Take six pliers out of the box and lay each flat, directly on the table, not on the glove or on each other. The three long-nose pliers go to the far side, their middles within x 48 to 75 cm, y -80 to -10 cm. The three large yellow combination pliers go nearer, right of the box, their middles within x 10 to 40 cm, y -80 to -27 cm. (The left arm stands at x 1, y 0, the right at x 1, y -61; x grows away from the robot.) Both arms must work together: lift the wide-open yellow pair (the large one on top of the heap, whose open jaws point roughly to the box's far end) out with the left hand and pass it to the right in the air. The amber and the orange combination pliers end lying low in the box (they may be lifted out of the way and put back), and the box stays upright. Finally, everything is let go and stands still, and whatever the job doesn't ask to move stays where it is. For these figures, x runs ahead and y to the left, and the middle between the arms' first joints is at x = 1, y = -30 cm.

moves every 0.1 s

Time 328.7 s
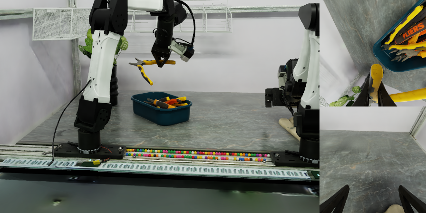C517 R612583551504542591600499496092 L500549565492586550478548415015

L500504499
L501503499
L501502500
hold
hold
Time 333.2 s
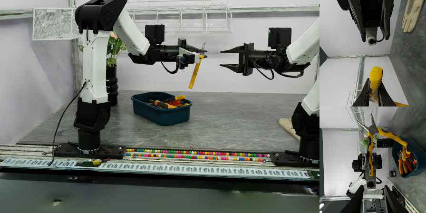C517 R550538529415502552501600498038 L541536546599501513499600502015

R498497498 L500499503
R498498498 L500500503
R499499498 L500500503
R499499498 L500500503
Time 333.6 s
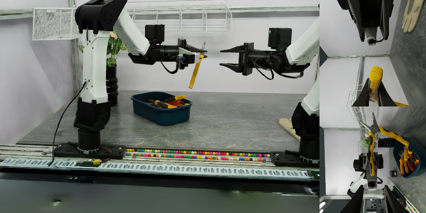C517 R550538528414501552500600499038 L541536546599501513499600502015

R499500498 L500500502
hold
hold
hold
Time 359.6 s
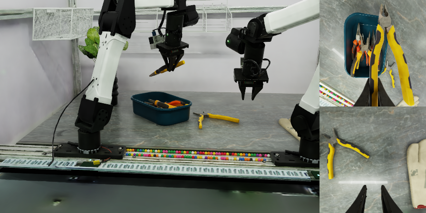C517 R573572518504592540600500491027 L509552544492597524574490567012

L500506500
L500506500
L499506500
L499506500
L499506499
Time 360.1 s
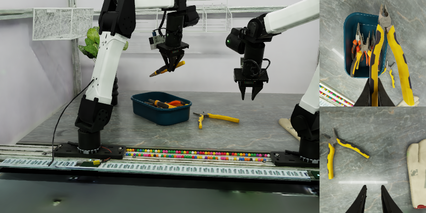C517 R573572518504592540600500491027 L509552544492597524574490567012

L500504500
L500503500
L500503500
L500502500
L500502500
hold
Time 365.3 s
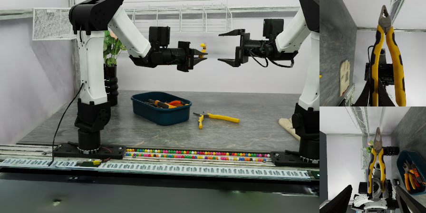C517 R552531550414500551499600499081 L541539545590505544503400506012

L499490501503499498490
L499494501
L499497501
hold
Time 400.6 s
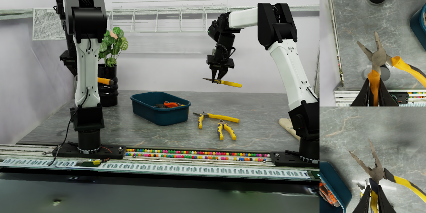C517 R555569574484594531599517500015 L431558528501597524600501491018

R536503507497501494490
R538511506495502493490
R538515506494502492490
R542516509493502492490
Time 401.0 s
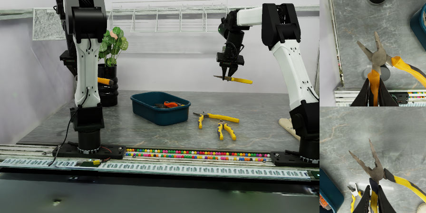C517 R567568578489594532599513496015 L431558528501597524600501491018

R536516507493502493490
R539519506493502493490
R540521504492501493490
R541522506492501493490
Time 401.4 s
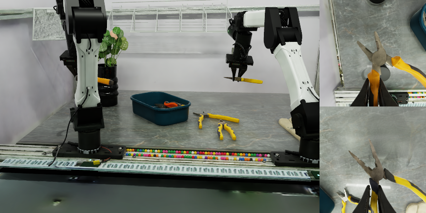C517 R578570582495595530599508492015 L431558528501597524600501491018

R542529507493501494490
R540537505493501495490
R530537502494500496490
R525544503495499497490
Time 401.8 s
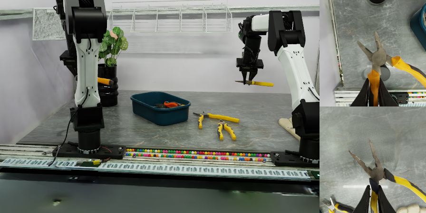C517 R589575585499596529599505489015 L431558528501597524600501491018

R521548503495498497490
R519547503495498498490
R517544504496498498490
R514539503497498499490
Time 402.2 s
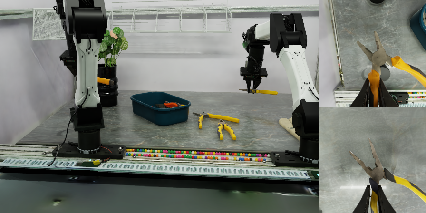C517 R595584586500596527599503489015 L431558528501597524600501491018

R510535501497498499490
R508532500496498500490
R505527499496499500490
R504527497496499500490
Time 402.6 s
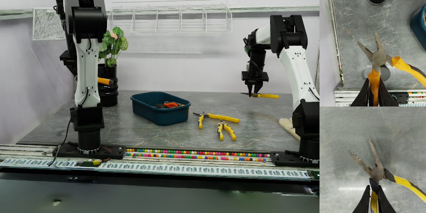C517 R596588588500596529599503490015 L431558528501597524600501491018

R503527495495499500490
R503528494495499500490
R503528494495499500490
R503529494495499500490
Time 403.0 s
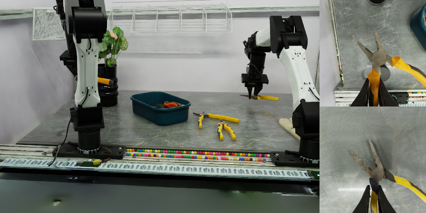C517 R596591588500596529599503490015 L431558528501597524600501491018

R503527494495499500490
R503524494495499500490
R503522494495500500490
R503522493494500500490
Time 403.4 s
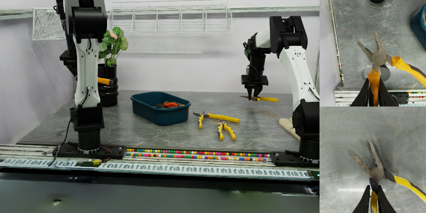C517 R596592588500596529599503490015 L431558528501597524600501491018

R503522493494500500490
R503521492494500500490
R503518493495500500490
R502511494496499500490
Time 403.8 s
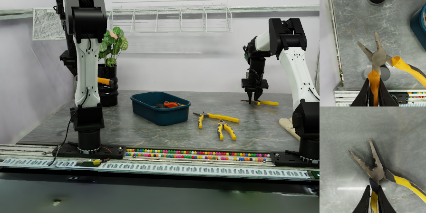C517 R597596587500596526599502490015 L431558528501597524600501491018

R502506496
R501505496
R500505496
R500505496
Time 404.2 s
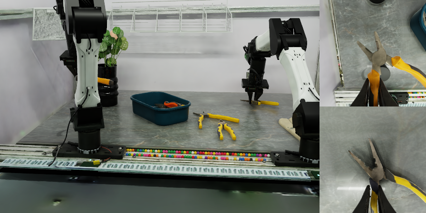C517 R597596587500596526600502491015 L431558528501597524600501491018

R500505496
R500505496
R500505496
R500504497
R500502497
hold
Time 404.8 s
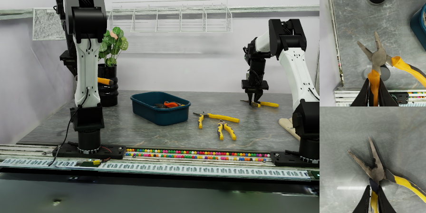C517 R597597587500597526600502491015 L431558528501597524600501491018

hold
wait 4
R500500499500501500516
R500500499500501500516
R500500499500501500514
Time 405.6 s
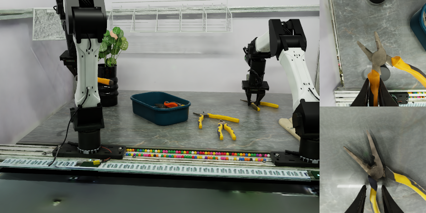C517 R597597585500597523600502491029 L431558528501597524600501491018

R500498503
R500497505
R499498505
R499496506503500500500
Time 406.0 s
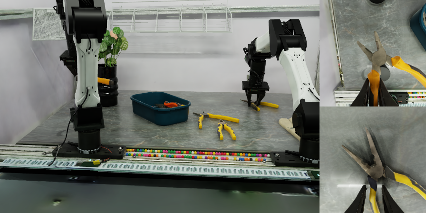C517 R597598585500598522600502491029 L431558528501597524600501491018

R500494506
R500488507
R500482507
R500471507
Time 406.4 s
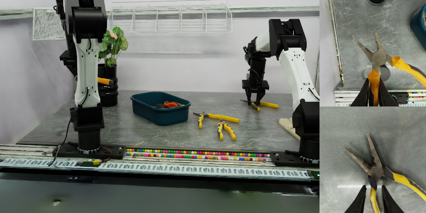C517 R597595586500597524600502491029 L431558528501597524600501491018

R500464507
R494459499499498500500
R488458491498497500500
R476466481497495500500
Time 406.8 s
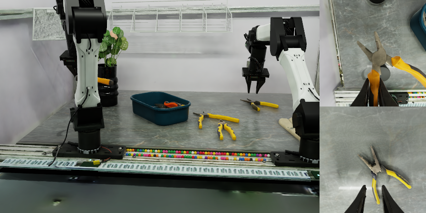C517 R597584589500596527600503491029 L431558528501597524600501491018

R466473475497493500500
R458470474499492500500
R454463475502491500500
R456458478505491500500
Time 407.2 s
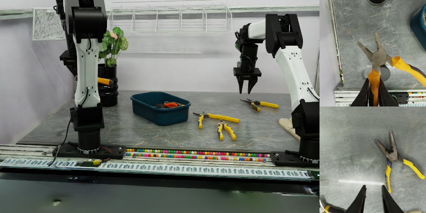C517 R585582581498598522600502499029 L431558528501597524600501491018

R459459478505492500500
R471466483504494500500
R470469483504494500500
R468471480503494500500
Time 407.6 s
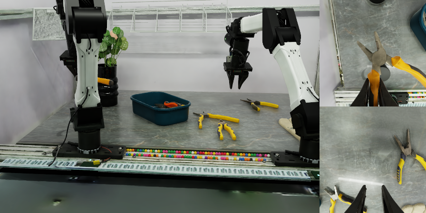C517 R574577577496597523600502506029 L431558528501597524600501491018

R463469476504493500500
R468469481504494501500
R467470480505494501500
R467473481505494501500
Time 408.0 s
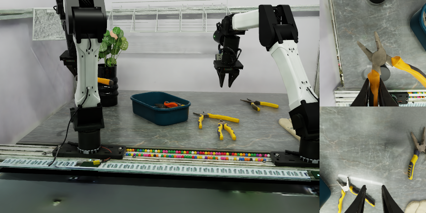C517 R564574571495597523599502514029 L431558528501597524600501491018

R463476477504493501500
R470477483505494501500
R467479482505493501500
R466481482506494501500
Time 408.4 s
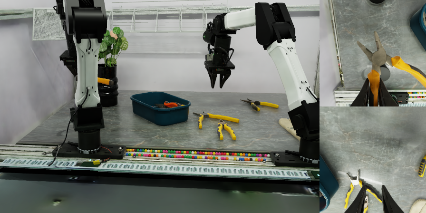C517 R554573565494597522598502520029 L431558528501597524600501491018

R461482481506493502500
R467481485506494502500
R466480485507494503500
R466481485507494503500
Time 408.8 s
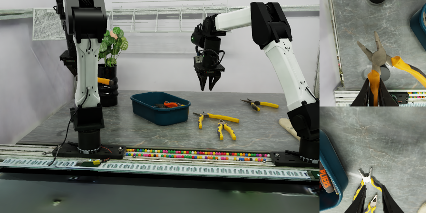C517 R543574559492597523596501527029 L431558528501597524600501491018

R461482482507493502500
R467481486506494503500
R465482485506493503500
R465483485506494503500
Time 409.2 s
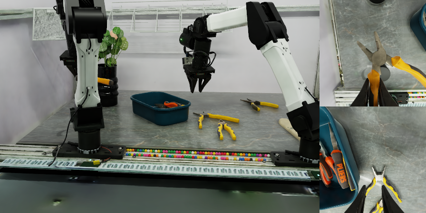C517 R533575554490597524594501535029 L431558528501597524600501491018

R460485483506493503500
R468486487505494502500
R464487486505494502500
R462489487505494502500
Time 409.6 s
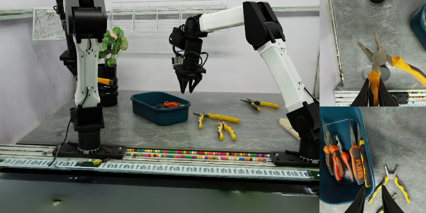C517 R523573548487596525591501541029 L431558528501597524600501491018

R459492486505493502500
R465497486503494501500
R469498488503495501500
R474496492503496501500
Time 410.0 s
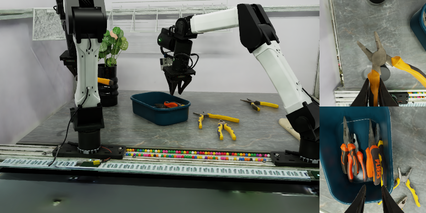C517 R513574543485596526588501547029 L431558528501597524600501491018

R476494493503496501500
R477493494503496501500
R480494492502497501500
R484495493502497500500
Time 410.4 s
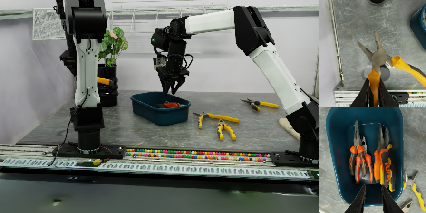C517 R507574542483595527587501550029 L431558528501597524600501491018

R488496493
R488496494
R488495494501498500500
R487495494501497500500
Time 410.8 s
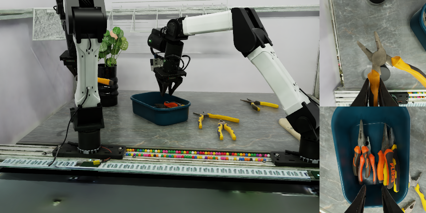C517 R505574541483595527586501551029 L431558528501597524600501491018

R490495494501497500500
R493495495
R495495496
R495495497
R495495497
